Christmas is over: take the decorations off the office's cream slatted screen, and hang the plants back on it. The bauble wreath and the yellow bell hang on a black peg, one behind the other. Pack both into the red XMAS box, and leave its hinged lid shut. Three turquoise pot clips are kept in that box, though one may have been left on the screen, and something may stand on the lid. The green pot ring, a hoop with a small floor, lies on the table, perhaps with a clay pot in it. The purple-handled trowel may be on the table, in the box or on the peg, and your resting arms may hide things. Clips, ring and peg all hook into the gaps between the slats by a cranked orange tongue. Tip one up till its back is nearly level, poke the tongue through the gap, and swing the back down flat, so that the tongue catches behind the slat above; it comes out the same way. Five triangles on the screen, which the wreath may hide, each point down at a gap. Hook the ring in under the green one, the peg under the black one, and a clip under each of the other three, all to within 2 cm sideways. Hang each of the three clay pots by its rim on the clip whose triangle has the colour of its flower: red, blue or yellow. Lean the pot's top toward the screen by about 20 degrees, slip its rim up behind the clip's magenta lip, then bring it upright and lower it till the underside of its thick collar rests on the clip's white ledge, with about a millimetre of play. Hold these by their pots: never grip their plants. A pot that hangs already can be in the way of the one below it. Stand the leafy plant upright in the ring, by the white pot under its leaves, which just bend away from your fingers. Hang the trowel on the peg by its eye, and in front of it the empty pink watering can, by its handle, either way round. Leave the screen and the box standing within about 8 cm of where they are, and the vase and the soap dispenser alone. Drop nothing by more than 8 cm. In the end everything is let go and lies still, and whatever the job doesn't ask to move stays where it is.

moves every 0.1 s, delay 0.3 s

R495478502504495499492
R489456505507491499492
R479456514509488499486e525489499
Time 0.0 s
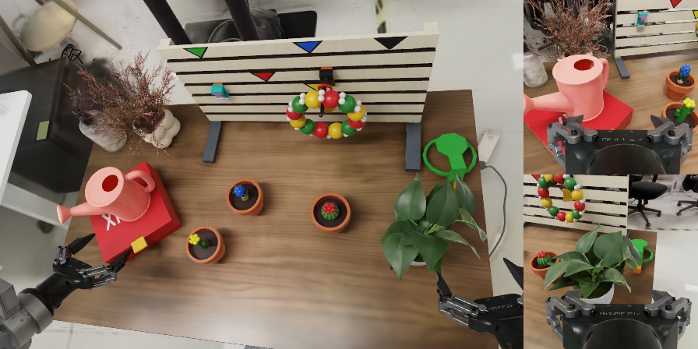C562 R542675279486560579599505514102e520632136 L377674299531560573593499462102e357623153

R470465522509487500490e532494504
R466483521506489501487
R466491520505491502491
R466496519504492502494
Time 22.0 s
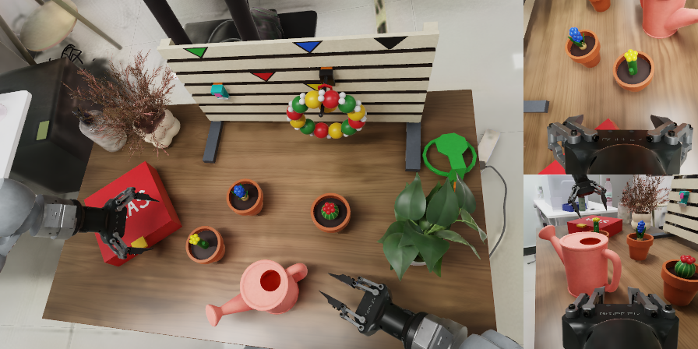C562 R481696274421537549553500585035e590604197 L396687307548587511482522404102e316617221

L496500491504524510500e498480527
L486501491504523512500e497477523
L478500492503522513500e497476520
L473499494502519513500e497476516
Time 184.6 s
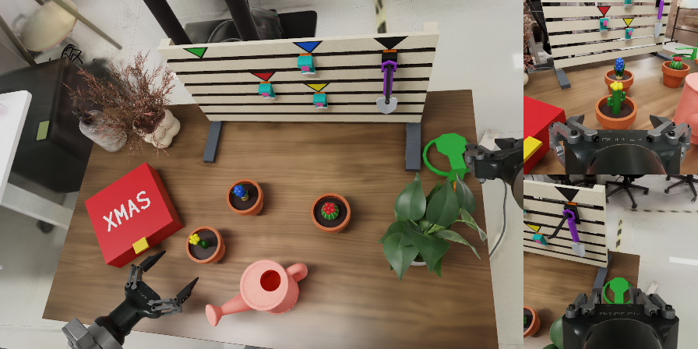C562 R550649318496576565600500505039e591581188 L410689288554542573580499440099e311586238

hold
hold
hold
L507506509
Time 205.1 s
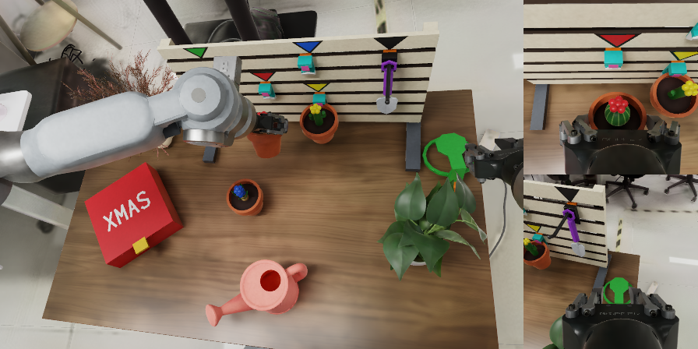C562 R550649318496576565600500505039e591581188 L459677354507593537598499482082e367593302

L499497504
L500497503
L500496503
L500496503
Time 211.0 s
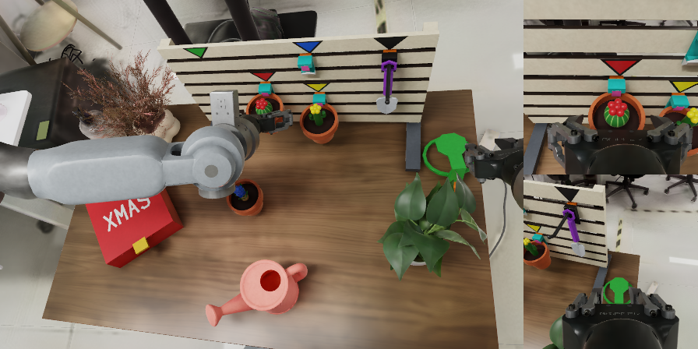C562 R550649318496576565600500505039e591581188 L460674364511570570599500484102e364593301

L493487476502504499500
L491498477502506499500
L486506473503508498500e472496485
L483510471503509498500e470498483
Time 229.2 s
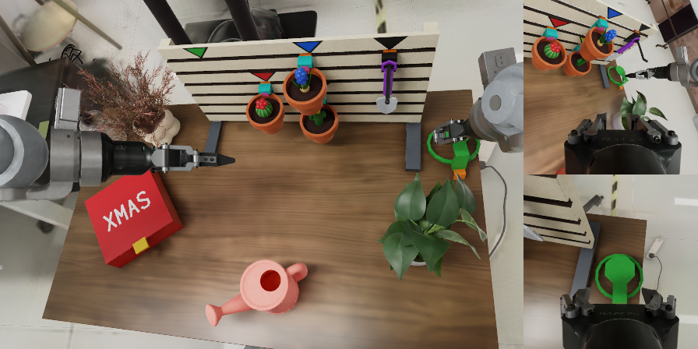C562 R554690342498595532600502500078e581566247 L455631315575564517565434464031e318580258

R505514510499501499500
R504510506
R502510503
R500509502e492498511
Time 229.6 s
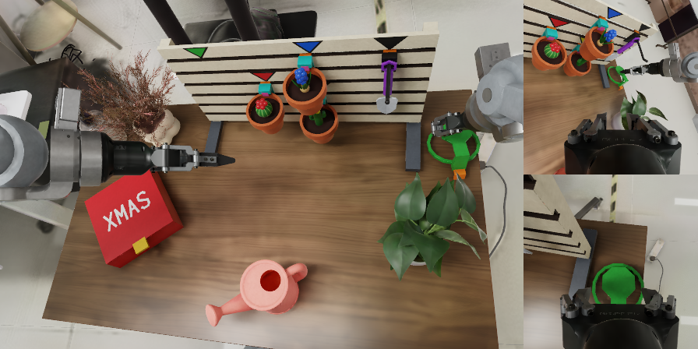C562 R555695347498595532600502499078e577566255 L455631315575564517565434464031e318580258

R499509502e490496512
R502507501
R502506502
R500508501
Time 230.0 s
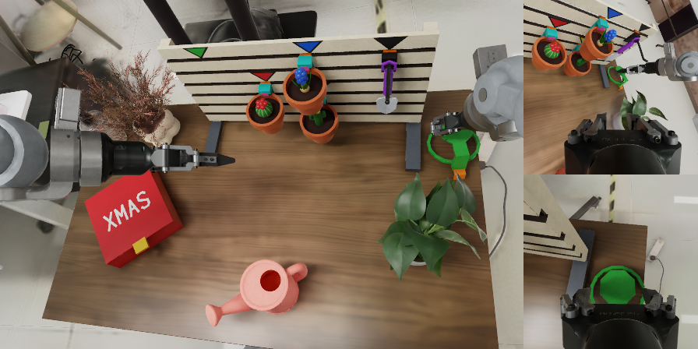C562 R555698349498595532600503498078e574567259 L455631315575564517565434464031e318580258

R500508500
R499506500e492497509
R499504501500500500460e491494509
R501501500500500499460
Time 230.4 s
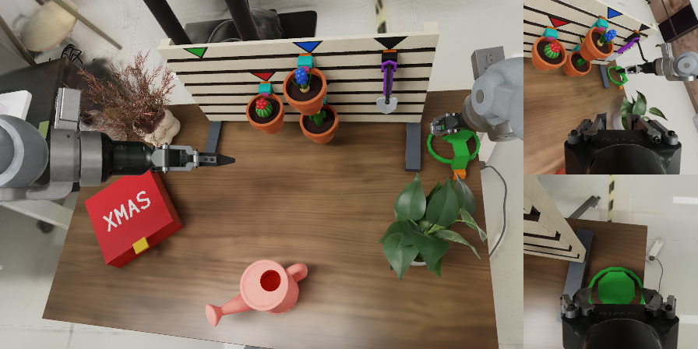C562 R556701350499595532600502498078e572567261 L455631315575564517565434464031e318580258

R502500500500500499460
R501501499500500499460
R500501499500500500460
R500501499500500500460
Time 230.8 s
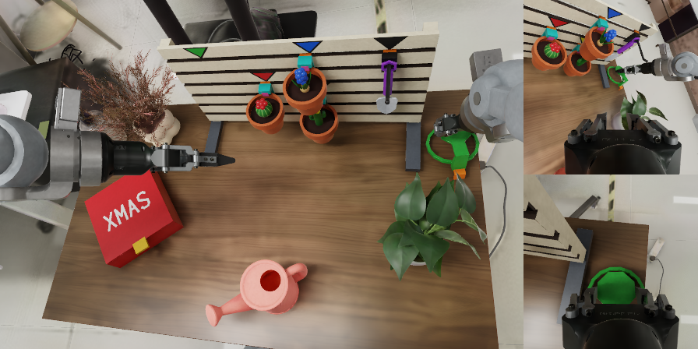C562 R555702350499595532600502498058e570566263 L455631315575564517565434464031e318580258

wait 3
R499478495
R499456491
R492450493504495502490
R486460492508490503490
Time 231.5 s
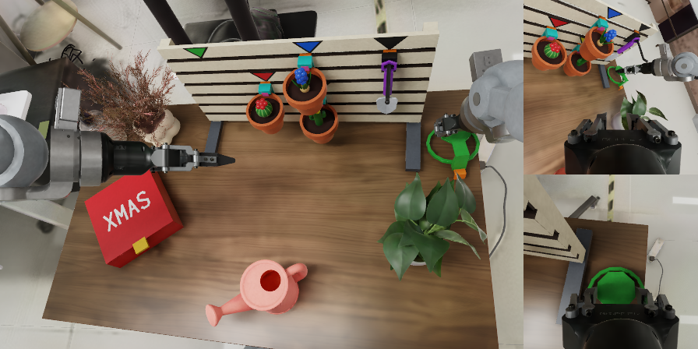C562 R555701349499595532600501498058e571565262 L455631315575564517565434464031e318580258

R481475487509488504490
R477481488510486504490
R474483487510486504490
R474483487510486505490e512498472
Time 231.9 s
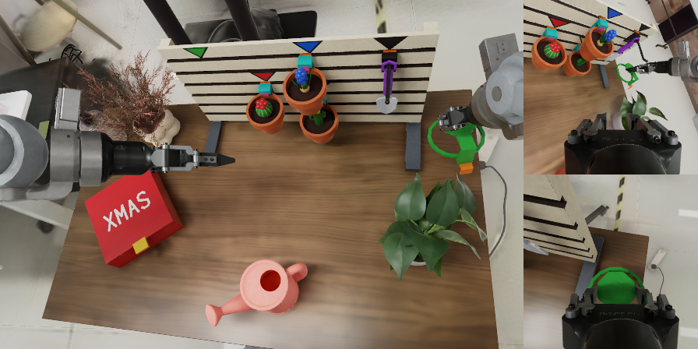C562 R553686347496593536600503505058e575557252 L455631315575564517565434464031e318580258

R472483488511486505490
R474484488511487504490
R471483489510486505490
R470482492511486505490
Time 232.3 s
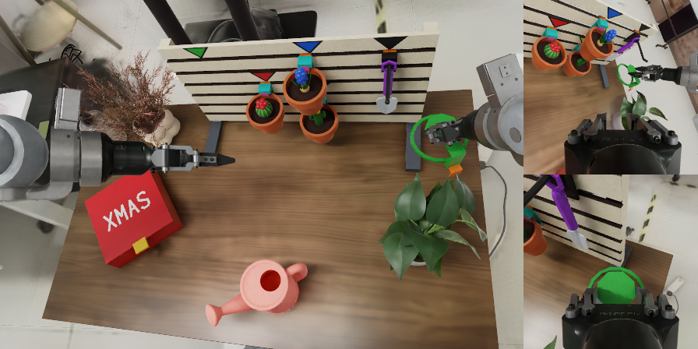C562 R543678342480585549595506529058e582556239 L455631315575564517565434464031e318580258

R470482495512487505490e509513480
R467483495511488505490e509515483
R479489498506493503490
R478489498506493504490
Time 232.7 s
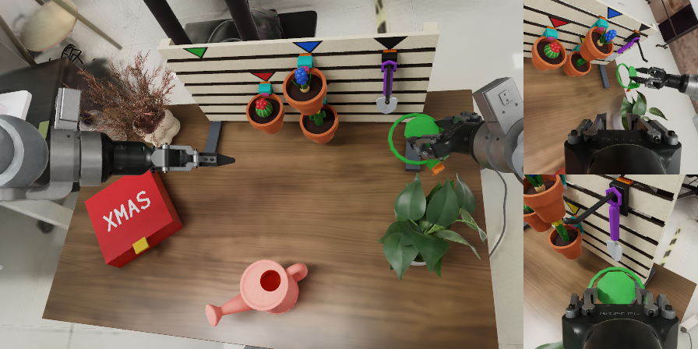C562 R531671338464574556587505549058e586558231 L455631315575564517565434464031e318580258

R471486499509490505490
R476490497507492504490
R476490495507493504490e503510495
R470487493508491506490
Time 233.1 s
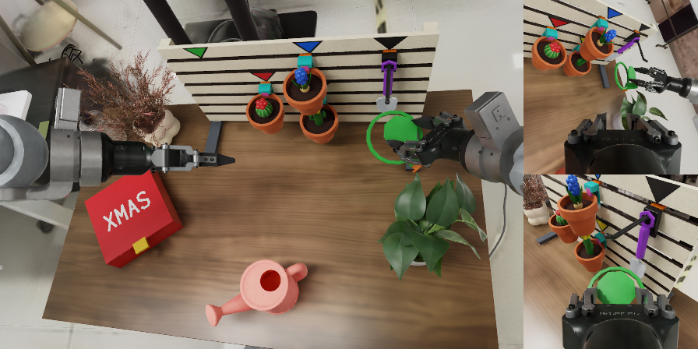C562 R521665337452565559579503561058e588562227 L455631315575564517565434464031e318580258

R472489492506492505490
R475488491506493505490
R471485488507491506490
R472487487507492505490
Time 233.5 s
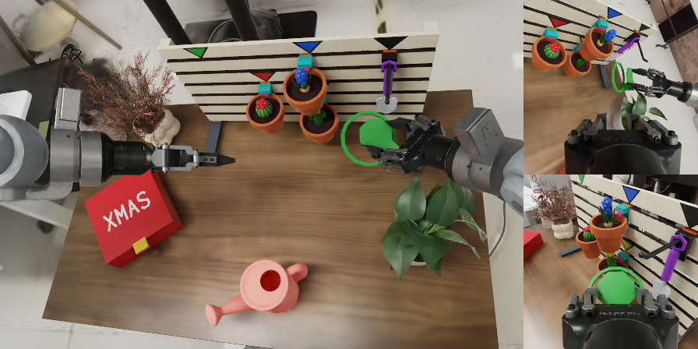C562 R510661334441555559571502570058e589565226 L455631315575564517565434464031e318580258

R472486488507492505490e503511497
R470484487507491506490e503512498
R472484488506491506490
R472484487506491505490
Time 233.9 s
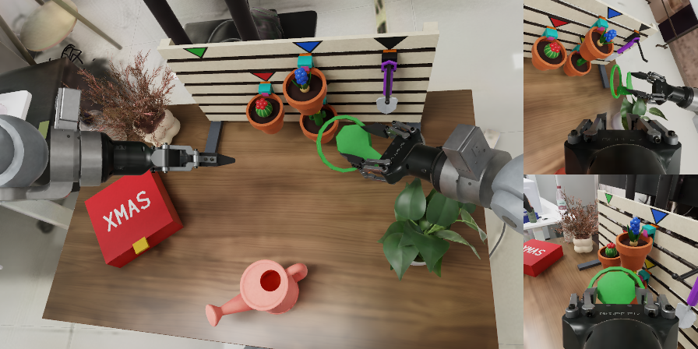C562 R499655329431545557563499578058e589567226 L455631315575564517565434464031e318580258

R472483487507491505490
R473484487506491505490
R484491492503495503490
R477486489505492504490e500507503
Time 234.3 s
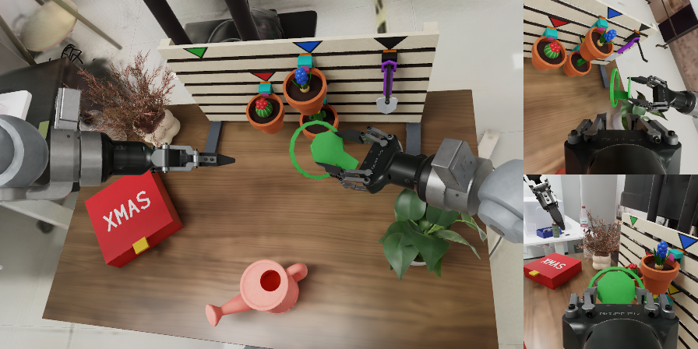C562 R488649324421533551553496585058e590569226 L455631315575564517565434464031e318580258

R466477482509488506490e500510507
R477484488506492504490
R492495496501498501490
hold
